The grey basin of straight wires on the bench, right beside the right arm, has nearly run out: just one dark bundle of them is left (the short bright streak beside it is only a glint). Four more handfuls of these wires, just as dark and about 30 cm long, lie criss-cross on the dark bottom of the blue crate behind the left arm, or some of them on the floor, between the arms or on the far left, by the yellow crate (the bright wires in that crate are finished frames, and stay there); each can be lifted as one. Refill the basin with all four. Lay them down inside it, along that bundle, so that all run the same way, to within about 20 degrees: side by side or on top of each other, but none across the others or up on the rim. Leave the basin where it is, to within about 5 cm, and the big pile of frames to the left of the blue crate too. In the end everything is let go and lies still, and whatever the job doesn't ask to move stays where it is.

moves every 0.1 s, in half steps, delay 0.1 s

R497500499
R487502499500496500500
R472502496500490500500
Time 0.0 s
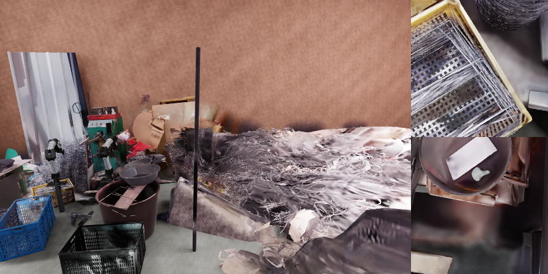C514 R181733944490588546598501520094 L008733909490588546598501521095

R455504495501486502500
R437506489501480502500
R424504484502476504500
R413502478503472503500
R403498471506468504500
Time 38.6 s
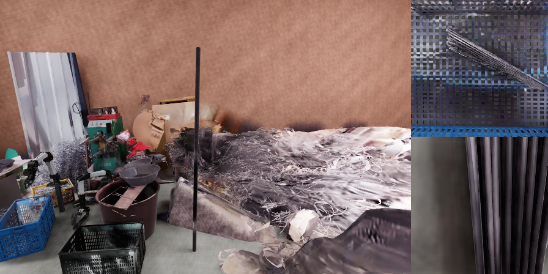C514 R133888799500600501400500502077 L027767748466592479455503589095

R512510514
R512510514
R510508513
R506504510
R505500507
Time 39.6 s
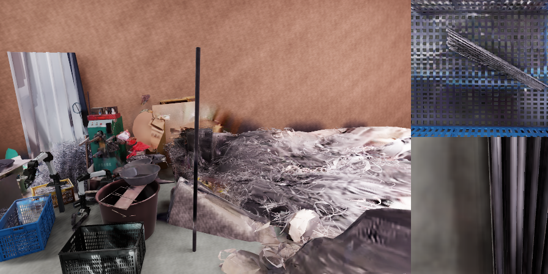C514 R134890801501600502400501502077 L027767748466592479455503589095

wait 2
R486502478498500501494
R476504458498500501494
R466508438
R466510434
R481516445
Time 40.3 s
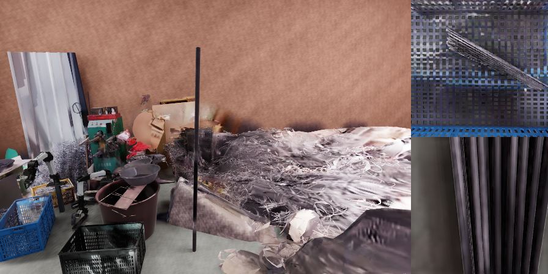C514 R128891792498600498400498501071 L027767748466592479455503589095

R496524458507502495500
R509538479510502494500
R513548495510504494500
R512556508508504494500
R509558511507504495500
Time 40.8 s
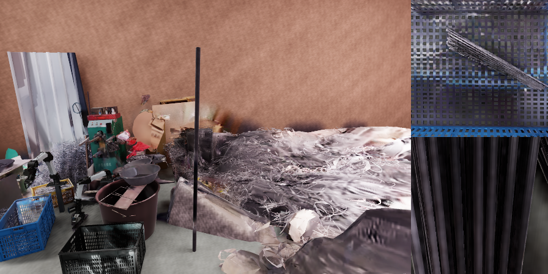C514 R127898785499600500400499499071 L027767748466592479455503589095

R506540508506504498500
R501520502
R497500497
R500500500500500500500
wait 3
R500498500502502499483
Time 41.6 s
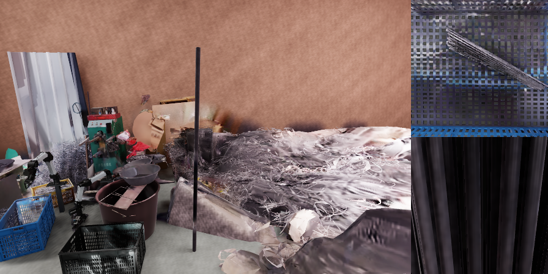C514 R128904786500600501400500499071 L027767748466592479455503589095

R498494501502506499483
R497494499502506499460
R497494499502504499460
R500496500502504499460
R499494498502504499465
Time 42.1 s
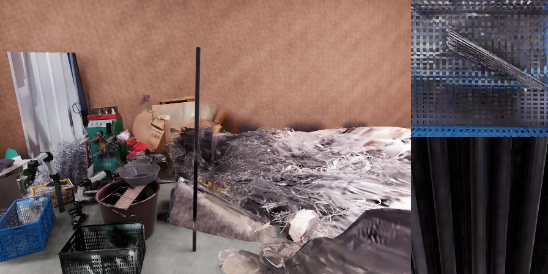C514 R128904786500600501400500500036 L027767748466592479455503589095

R499494498502504499465
R499494498502504499465
R499448498
R498402496
R494356496502506499490
R475364467494504502490
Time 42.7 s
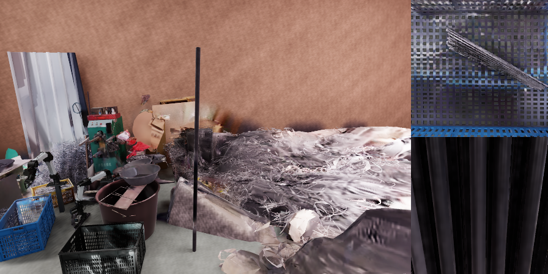C514 R134899795506599510400506502036 L027767748466592479455503589095

R450388427483502511490
R437370411476504514490
R447390425479504513490
R453356450485514506490
R451334460486522502490
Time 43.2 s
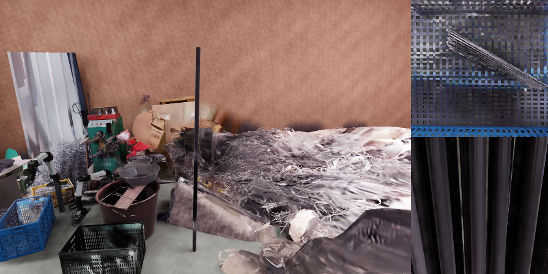C514 R131885791505600508400504504036 L027767748466592479455503589095

R458356468487520501490
R457344481488530498490
R456338494486538497490
R468366500490532496490
R472398490491522499490
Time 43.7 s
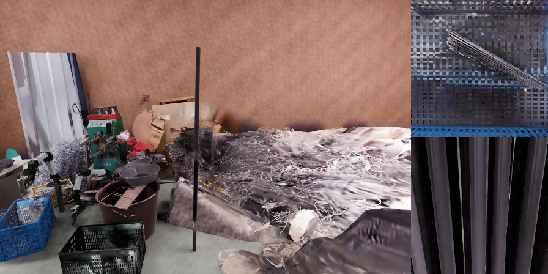C514 R129864794510599507403508521036 L027767748466592479455503589095

R472436470488510503490
R478452468486504504490
R481454469486502504490
R480454467487502505490
R478454468487500505490
